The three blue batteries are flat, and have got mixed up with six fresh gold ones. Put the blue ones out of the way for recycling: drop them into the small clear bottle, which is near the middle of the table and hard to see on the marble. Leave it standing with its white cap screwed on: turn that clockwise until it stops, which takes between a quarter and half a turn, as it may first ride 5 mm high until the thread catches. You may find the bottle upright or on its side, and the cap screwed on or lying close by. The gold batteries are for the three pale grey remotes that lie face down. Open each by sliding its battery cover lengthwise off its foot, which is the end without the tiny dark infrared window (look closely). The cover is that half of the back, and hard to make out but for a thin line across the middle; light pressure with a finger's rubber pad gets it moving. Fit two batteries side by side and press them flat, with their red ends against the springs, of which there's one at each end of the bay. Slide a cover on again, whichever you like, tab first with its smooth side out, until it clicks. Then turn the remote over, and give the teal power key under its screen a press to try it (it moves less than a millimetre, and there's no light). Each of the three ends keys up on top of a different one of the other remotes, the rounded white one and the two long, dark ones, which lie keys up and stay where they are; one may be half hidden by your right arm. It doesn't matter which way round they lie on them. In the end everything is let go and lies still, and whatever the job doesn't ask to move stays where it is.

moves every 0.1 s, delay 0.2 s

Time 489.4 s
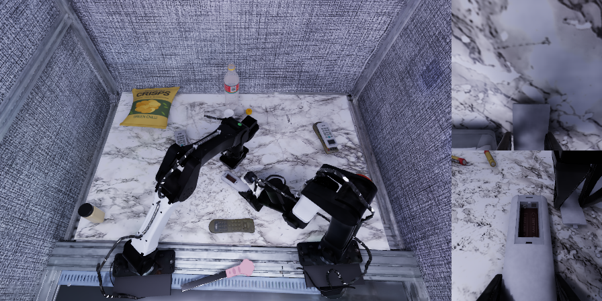C559 R513718336432550554562499579044 L504719360497600500563502578026

L504503500
L502502501
L502499501
L502499502
L502499502
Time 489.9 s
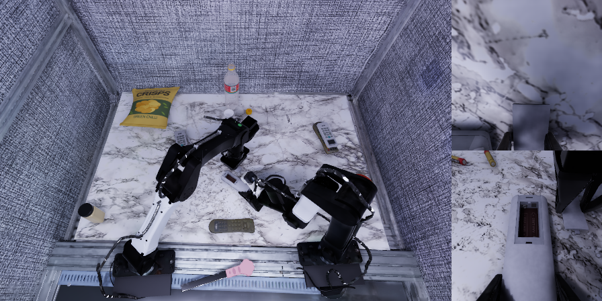C559 R513718336432550554562499579044 L505720360499600499563502578026

L501499501
hold
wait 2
L500499500501500500515
L500499500500500500515
L499499500500500500510
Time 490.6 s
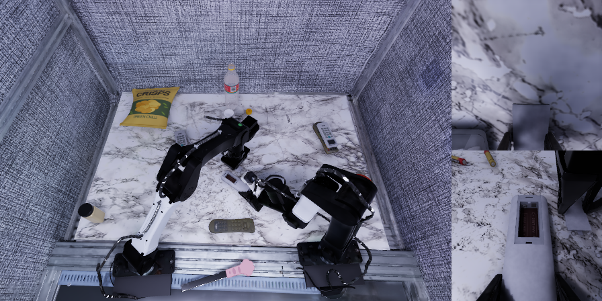C559 R513718336432550554562499579044 L505720360499600499563501578028

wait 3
L499490499
L499482499
L495470498500505500500
L492461496501509500500
L479466490500523502500
